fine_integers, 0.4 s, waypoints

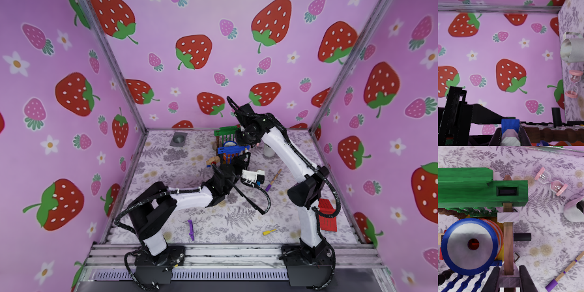R 426 -56 260, 50 9 -86, 16 -99 -1, 18. L 343 -68 253, 81 -58 0, 0 1 -100, 15. Camera -124 55 882, 64 0 -77, 0 -100 -1
42636,-5626,26023,-29721,-2388,-8034,1779,34283,-6838,25299,-8405,16541,-16463,1491

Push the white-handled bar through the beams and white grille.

42364,-5593,26020,-29770,-2424,-8118,0,35087,-6688,25301,-8387,16560,-16496,0
